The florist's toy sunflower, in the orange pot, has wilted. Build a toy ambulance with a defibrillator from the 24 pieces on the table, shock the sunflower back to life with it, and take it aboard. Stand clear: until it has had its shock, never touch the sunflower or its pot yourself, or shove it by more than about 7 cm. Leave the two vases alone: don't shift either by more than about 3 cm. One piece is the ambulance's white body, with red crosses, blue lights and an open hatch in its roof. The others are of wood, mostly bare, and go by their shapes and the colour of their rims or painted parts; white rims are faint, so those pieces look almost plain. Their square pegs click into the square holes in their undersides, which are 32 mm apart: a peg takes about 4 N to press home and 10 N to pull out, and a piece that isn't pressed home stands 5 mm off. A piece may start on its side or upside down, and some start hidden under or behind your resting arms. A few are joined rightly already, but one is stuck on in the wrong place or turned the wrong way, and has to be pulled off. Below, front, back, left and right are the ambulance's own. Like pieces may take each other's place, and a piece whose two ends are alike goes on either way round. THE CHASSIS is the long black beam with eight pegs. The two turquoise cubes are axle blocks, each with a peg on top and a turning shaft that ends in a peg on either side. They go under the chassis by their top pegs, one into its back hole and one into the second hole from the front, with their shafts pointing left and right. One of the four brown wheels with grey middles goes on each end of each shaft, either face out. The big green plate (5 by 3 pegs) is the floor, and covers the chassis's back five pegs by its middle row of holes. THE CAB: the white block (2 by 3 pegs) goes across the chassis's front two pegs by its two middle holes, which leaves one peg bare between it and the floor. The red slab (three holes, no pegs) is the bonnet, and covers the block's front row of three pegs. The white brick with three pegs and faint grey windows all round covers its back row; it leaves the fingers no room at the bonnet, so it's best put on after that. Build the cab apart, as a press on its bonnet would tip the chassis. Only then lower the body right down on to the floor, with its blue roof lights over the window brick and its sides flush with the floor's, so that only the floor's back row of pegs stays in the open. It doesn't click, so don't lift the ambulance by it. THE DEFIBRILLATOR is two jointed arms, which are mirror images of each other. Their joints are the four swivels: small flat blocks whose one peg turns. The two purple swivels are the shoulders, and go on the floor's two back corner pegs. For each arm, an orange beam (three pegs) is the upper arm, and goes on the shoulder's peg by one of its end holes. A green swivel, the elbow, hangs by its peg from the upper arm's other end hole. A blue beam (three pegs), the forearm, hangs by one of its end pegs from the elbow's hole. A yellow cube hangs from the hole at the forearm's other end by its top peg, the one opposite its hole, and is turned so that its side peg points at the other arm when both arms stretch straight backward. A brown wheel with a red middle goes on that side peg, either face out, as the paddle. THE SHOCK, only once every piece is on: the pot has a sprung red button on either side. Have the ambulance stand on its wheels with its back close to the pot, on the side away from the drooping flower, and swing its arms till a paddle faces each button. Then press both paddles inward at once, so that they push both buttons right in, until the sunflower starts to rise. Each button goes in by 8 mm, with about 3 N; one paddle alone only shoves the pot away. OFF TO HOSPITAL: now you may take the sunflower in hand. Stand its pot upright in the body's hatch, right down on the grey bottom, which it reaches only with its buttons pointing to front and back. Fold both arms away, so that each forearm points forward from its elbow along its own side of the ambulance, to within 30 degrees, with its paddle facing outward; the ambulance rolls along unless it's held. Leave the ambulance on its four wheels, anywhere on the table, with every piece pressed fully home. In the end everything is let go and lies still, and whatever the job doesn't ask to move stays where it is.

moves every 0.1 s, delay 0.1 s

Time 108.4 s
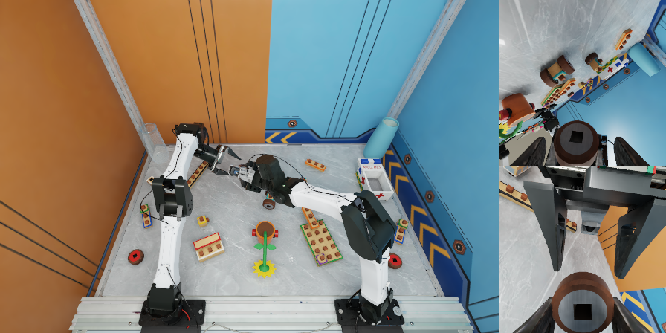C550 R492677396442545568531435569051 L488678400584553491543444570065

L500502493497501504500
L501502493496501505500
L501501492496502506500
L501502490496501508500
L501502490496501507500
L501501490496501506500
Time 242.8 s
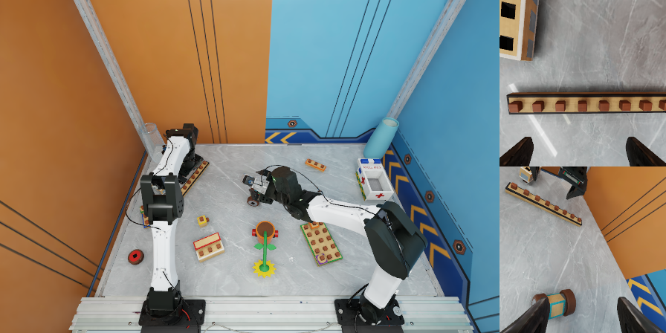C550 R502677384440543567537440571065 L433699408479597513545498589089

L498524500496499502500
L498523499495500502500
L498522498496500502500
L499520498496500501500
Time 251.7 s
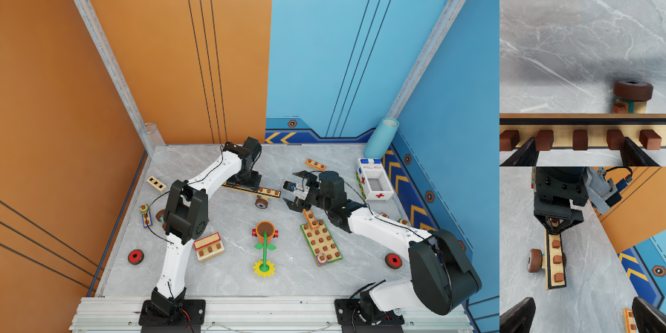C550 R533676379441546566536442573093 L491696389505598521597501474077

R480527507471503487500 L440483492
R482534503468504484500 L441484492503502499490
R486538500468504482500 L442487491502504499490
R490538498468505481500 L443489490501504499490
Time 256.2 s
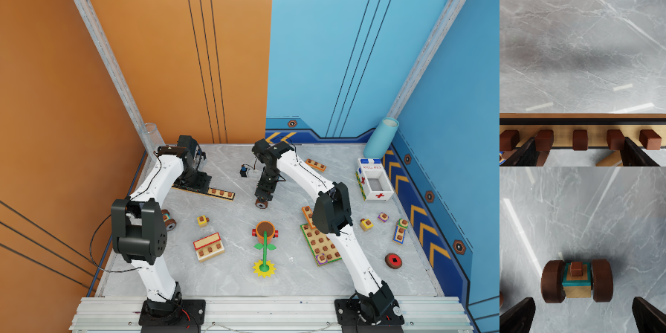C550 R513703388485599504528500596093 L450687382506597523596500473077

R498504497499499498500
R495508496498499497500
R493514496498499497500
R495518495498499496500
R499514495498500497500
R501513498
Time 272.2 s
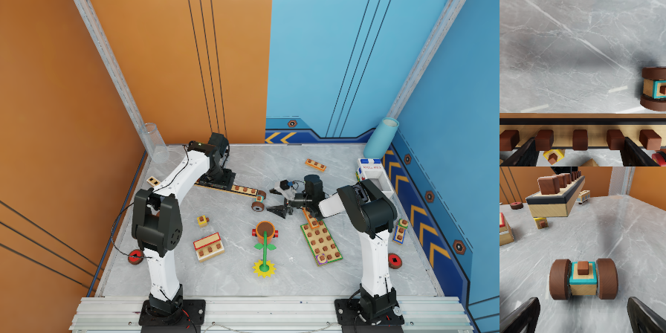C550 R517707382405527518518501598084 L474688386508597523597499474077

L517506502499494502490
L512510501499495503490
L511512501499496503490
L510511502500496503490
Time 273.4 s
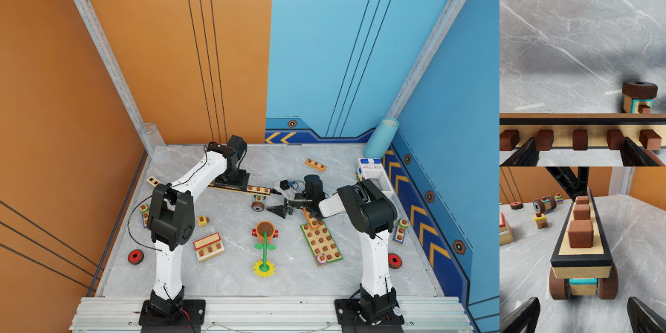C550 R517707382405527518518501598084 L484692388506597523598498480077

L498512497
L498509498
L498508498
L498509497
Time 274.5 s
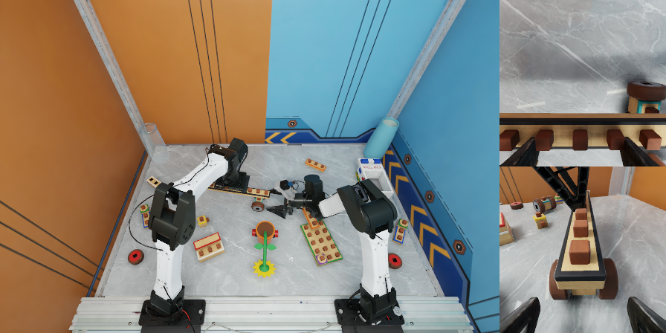C550 R517707382405527518518501598084 L484695388504597522598500480077

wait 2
L501504500
L502506500501501500490
L503509500
L503507500
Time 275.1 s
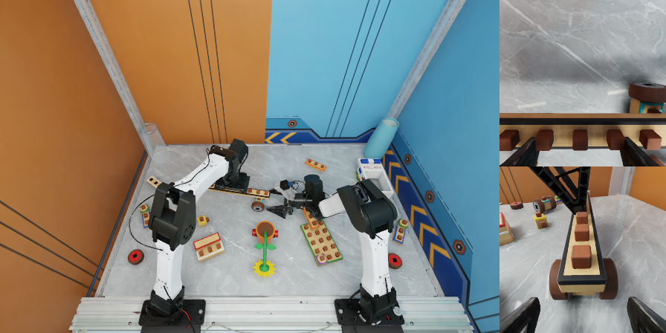C550 R517707382405527518519501598084 L484697387504597523598501480077

L503506502
L504506502502501499490
L503507501
L502505500
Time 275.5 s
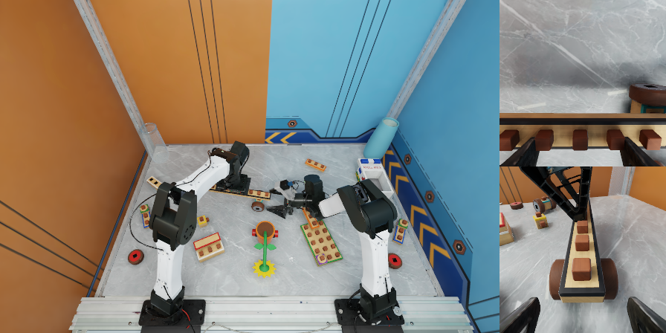C550 R517707382405527518519501598084 L485699388504597523598501480077

L502500501
L501499502
hold
hold
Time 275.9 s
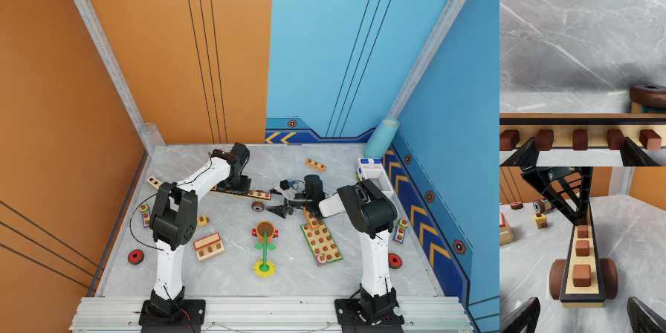C550 R517707382405527518518501598084 L485700388504597524598501480077

hold
L500499499
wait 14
L500500500
L500502500499500500490
L500503500
L500504500
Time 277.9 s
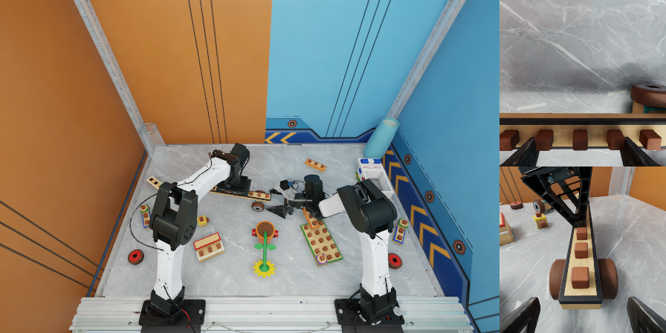C550 R517707382405527518518501598084 L485700387504597524598501479077

L499507499498500501490
L498509498497500502490
L496511497497500503490
L495513495496500503490
L495513496496500503490
L495512496496500503490
L498507498497500502490
L501502500498500500490
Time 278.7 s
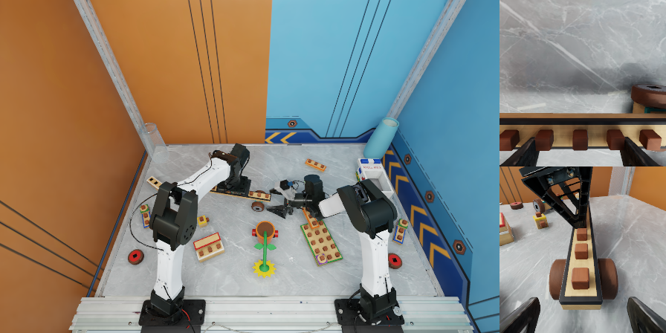C550 R517707382405527518518501598084 L485701387504597524598501480077

L501503500
L500503500
L500503500
L500503500
L500503500
L500503500
L500503500
L501503500
L501503500
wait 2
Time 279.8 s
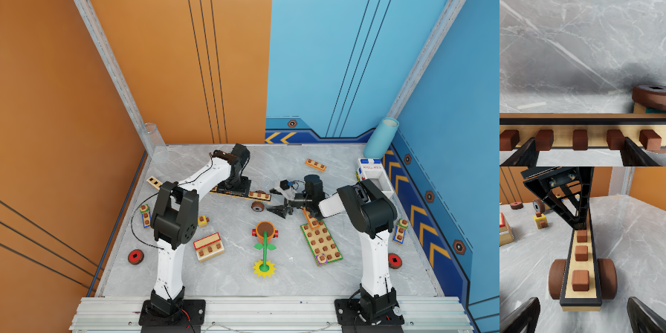C550 R517707382405527518518501598084 L485701387504597522598501479077

hold
hold
L497508498499500501490
L493516495498501503490
L491520491496501505490
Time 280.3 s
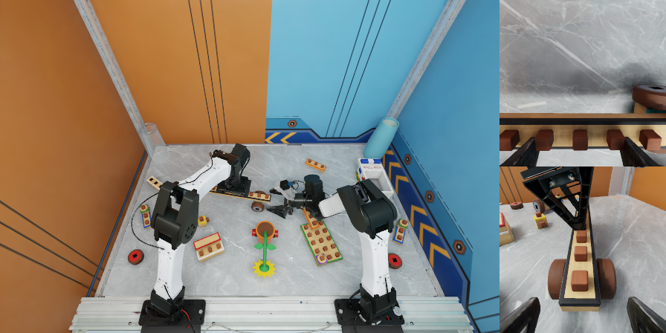C550 R517707382405527518518501598084 L485702387503598522598501479077

L489523488495501507490
L485525485493501509490
L481529482491501511490
L478532479490501513490
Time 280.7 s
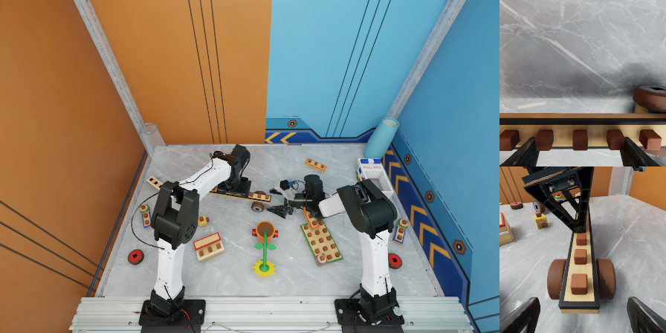C550 R517707382405527518518501598084 L485703387504598522598501479077

L475534476488501514490
L475532476489501514490
L476531477489501514490
L481526481491501511490
L485520486494500508490
L489515490496500506490
L492511492497500504490
L496506495499500502490
L499501499501500500490
hold
L498501499
L498501499
L499501499
L499501499
L499501499
L498501499
L498501499
L498501499
L499501499
L499501499
L498501499
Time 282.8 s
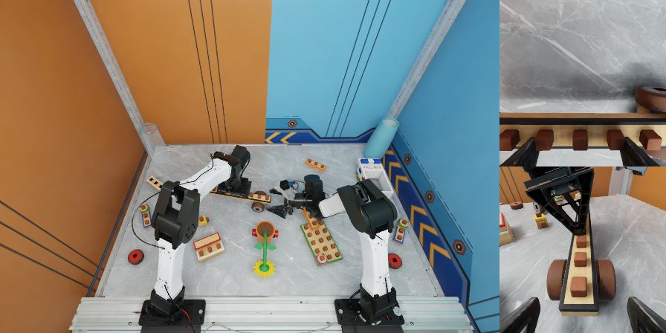C550 R517707382405527518518501598084 L486703387504598522598501479077

L498501499
L498501499
L498501499
L497501499
L497501499
L497501499
L497501499
L497500499
L496500499
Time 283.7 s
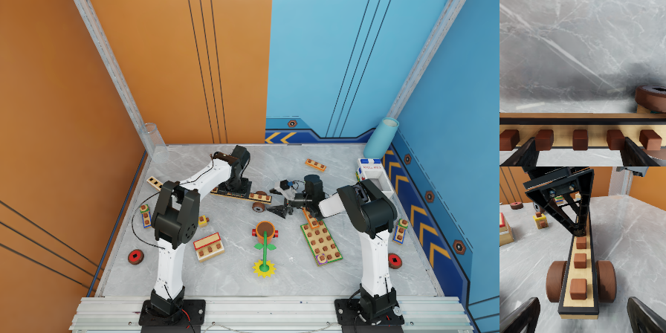C550 R517707382405527518518501598084 L486704387505598522598499478077

L496500499
L496500499
L497491501502499501490
L499483503503500500490
L500474505504500499490
L502464507505500498490
L504459508506500497490
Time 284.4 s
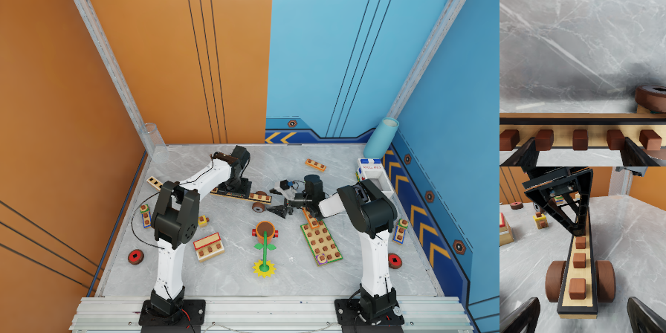C550 R517707382405527518518501598084 L486703387505598521598500478077

L506457510507500496490
L505465506506500496490
L503472503504500497490
L502477502504500497490
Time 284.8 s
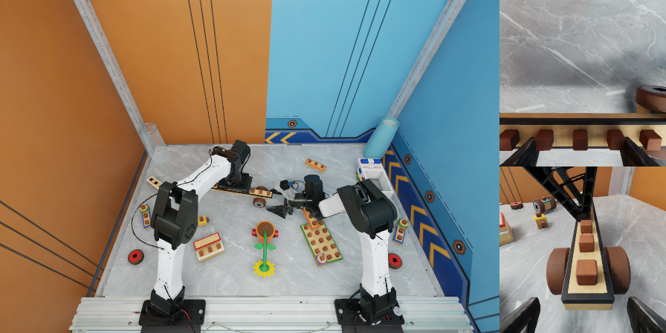C550 R517707382405527518518501598084 L487697389506597524598499478077

L503478503504500497490
L504478505504500497490
L504478505505500497490
L504478505505500497490
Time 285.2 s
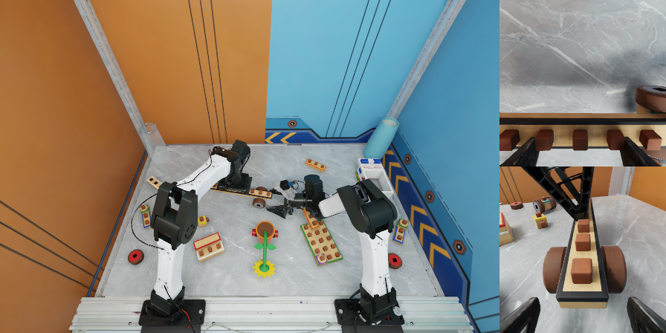C550 R517707382405527518518501598084 L486697388506597523598499478077

L504479505505500497490
L503479505505500497490
L503478505505500497490
L503479505505500497490
L503479505505500497490
L504479505505500497490
L504479505505500497490
L504479505505500497490
L503479505505500497490
L503479505505500497490
L503480505504500497490
L503481505504500497490
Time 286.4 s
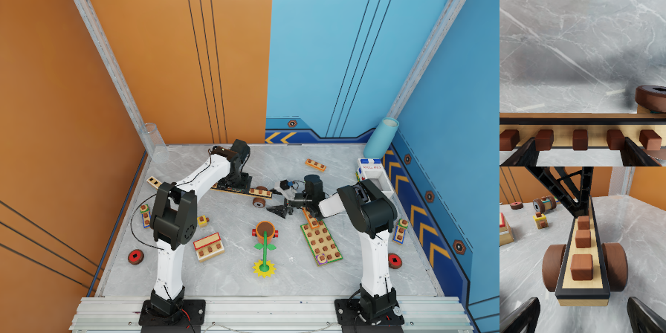C550 R517707382405527518518501598084 L487696388506597523598499478077

L503483505504500497490
L503485504503500498490
L503485503503500498490
L503485503503500498490
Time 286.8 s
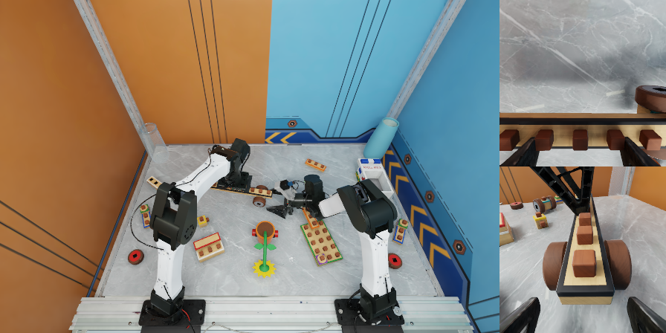C550 R517707382405527518518501598084 L487695389506597524598499478077

L503486503503500498490
L503486504503500498490
L503486504503500497490
L502487504503500498490
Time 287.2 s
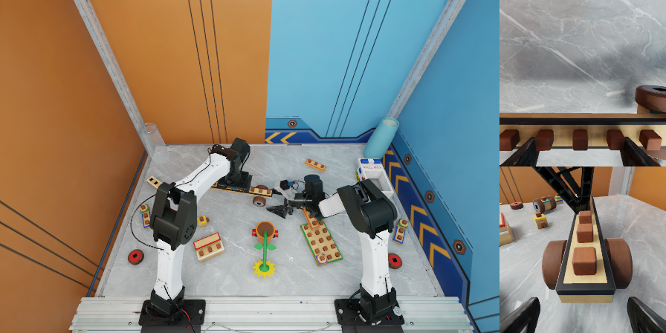C550 R517707382405527518518501598084 L487695389506597524598499478077

L502489502503500498490
L502490502503500498490
L493485500502496498490
L484482498501491498490
L465483493500481499490
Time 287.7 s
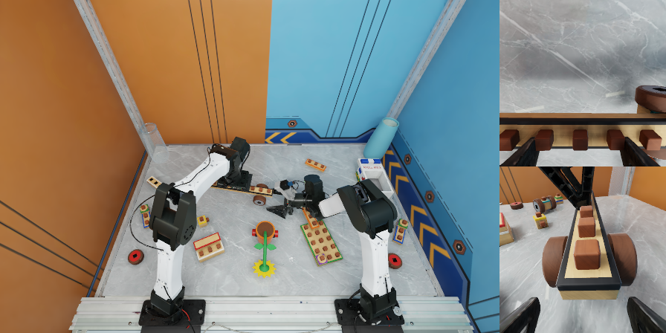C550 R517707382405527518518501598084 L487693389507597525598499479077

L446487489499472499490
L432493484497466500490
L428498482496463501490
L430500482496462501490
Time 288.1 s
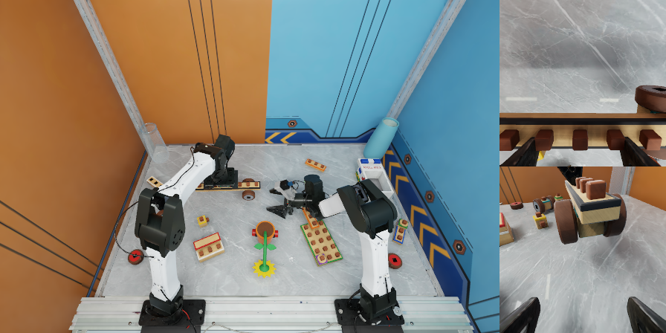C550 R517707382405527518518501598084 L468689386500597525600498509077

L432501481496462501490
L433500480496462501490
L432500480496463502490
L444509482497469502490
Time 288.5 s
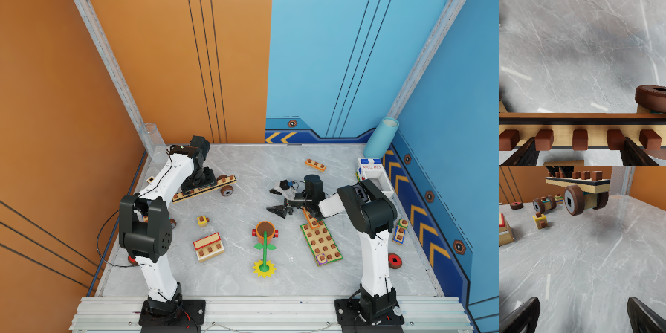C550 R517707382405527518518501598084 L449688382492597522591498541077

L456519483497474502490
L475525487497484501490
L488525494499491501490
L495515500501495501490
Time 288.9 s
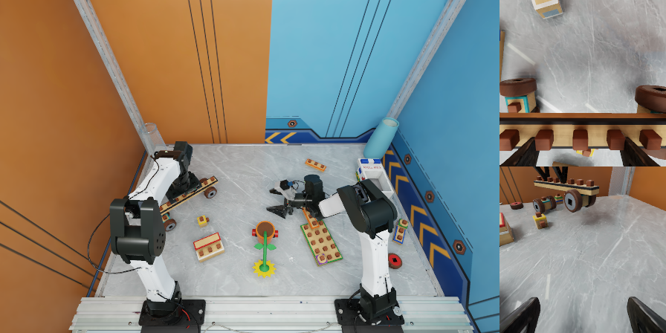C550 R517707382405527518518501598084 L437692377486598515579502561077

L496509502501497501490
L496504502501497501490
L496504500
L496504499
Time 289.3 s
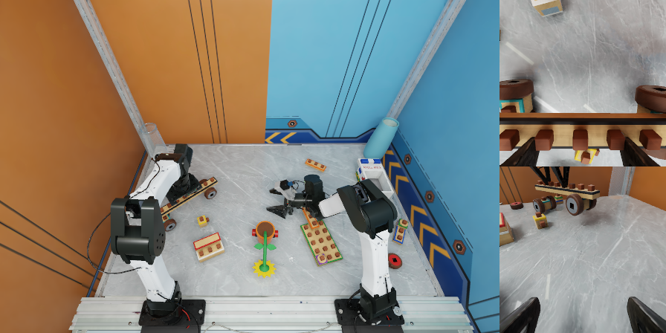C550 R517707382405527518518501598084 L436694378486598516578501562077

L496505498
L496505498
L496505498
L496505498
L496505497
L496505497
L496505497
L496505497
L496505497
L497504498
L497503498
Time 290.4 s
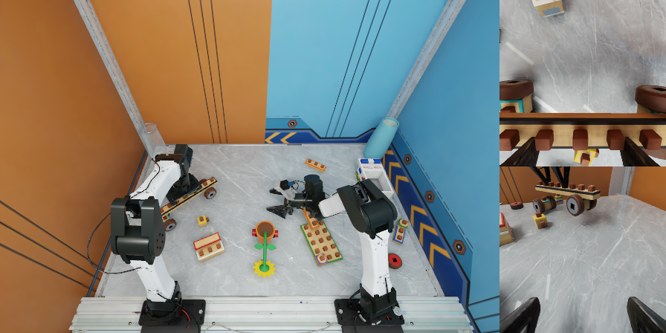C550 R517707382405527518518501598084 L436695377485598516578501563077

L498502499
L498502499
L498502499
L498502499
hold
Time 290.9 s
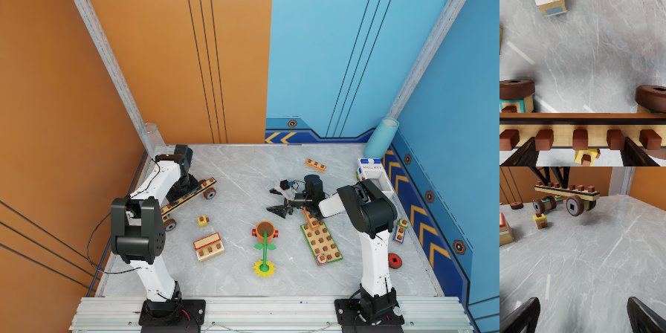C550 R517707382405527518518501598084 L436695377485598516577501564077

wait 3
L501503501
L501506501501500500490
L501509501
L501511501
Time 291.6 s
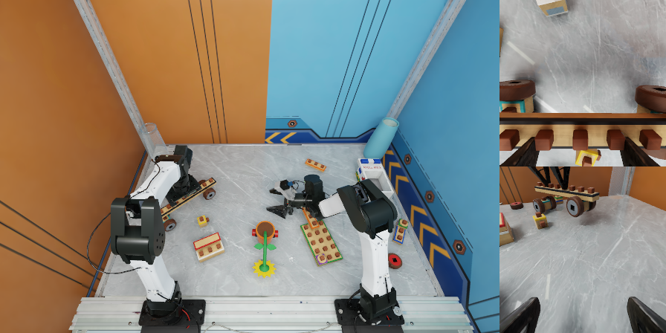C550 R517707382405527518518501598084 L435697377485598516577502564077

L501509503503500500490
L501505504
L501502503
L502497504
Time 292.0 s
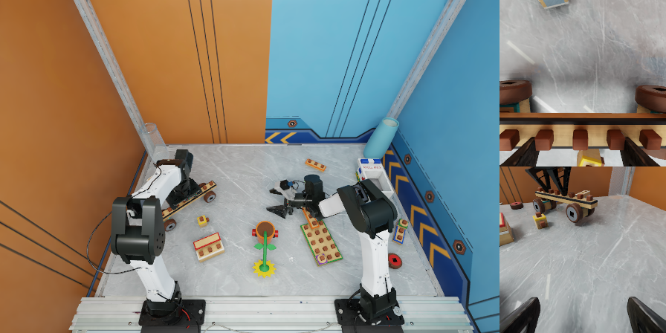C550 R517707382405527518518501598084 L435700377485597516577501564077

L502496504
L502497502
L502497502
L502497502
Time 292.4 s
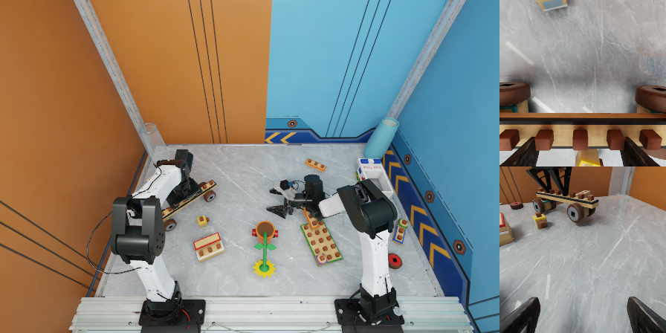C550 R517707382405527518518501598084 L435700377485597517576501565077

L502497501
L501497501
L502497501
L502497501
L502497501
L502497501
L501497501
L502497501
L502497501
L501497501
L501497501
L501497501
L502497501
L502497501
L501497501
L501497501
L501497501
L502497501
L501497501
L501497501
L501497501
L502497501
L503497502
L502497502
L501497502
L501498501
L501498502
L501497502
L502497501
L502497501
L502498501
L502497501
L501498501
L502497501
L502497501
L502498501
L502498501
L501497501
L502498501
L502498501
L502497501
L502498501
L502498501
L502498501
L501498501
L502498501
L502498501
L501498501
L501498501
L501498501
L502498501500501499490
L502498501
L502498501
L502498501
L502498501
L502498501
L502498501
L502498501
L502498501
L502498502
L502499502
hold
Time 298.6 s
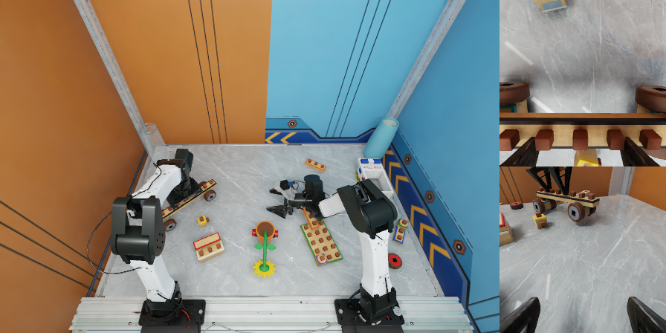C550 R517707382405527518518501598084 L436699378485597518576500565077

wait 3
L500501499
L500501499499501500490
hold
hold
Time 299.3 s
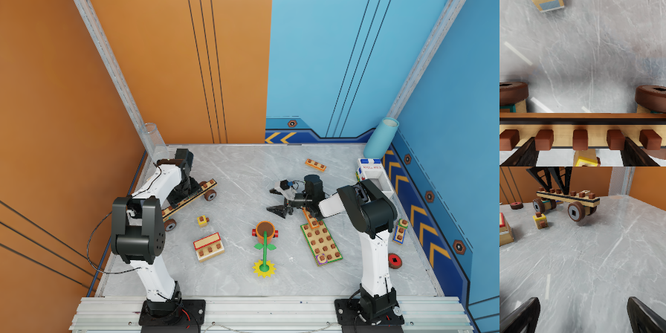C550 R517707382405527518518501598084 L436699378485597518577500564077

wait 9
L499505500
L499508499498500500490
L500511499497500501490
L500514498496500501490
L500515498496500500490
L501514498497500500490
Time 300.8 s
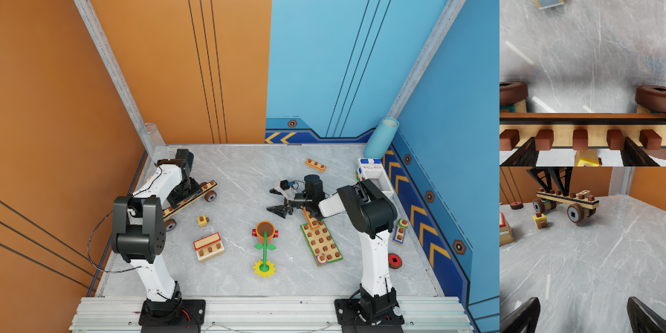C550 R517707382405527518518501598084 L436701377485598516577501563077

L502512499498500499490
L502513498
L502512498
L502512498
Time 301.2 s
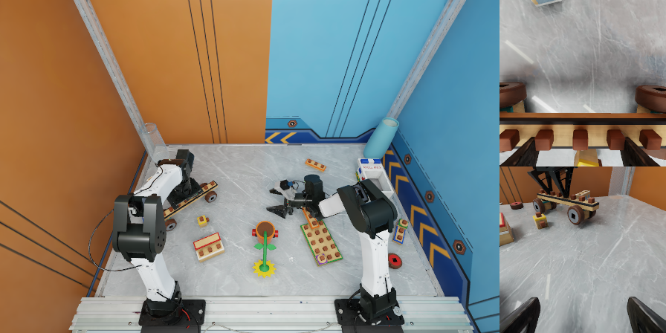C550 R517707382405527518518501598084 L436701378486598516577501563077

L500509498
L498506498498500501490
L498506498
L498505498
L498505498
L498505498
L498505498
L498505498
L499505499
L499505499
L499504499
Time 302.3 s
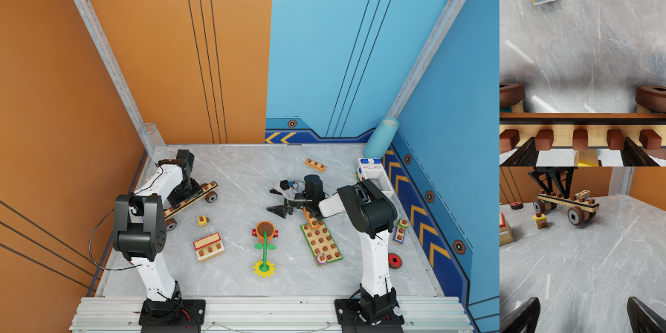C550 R517707382405527518518501598084 L436702378486598515578502563077

L499502499
L499502499
L499502499
L499502499
L499502499
L499502499
L499502499
L499502499
L499502499
L499502499
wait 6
L504507498500500498490
L508513497500500495490
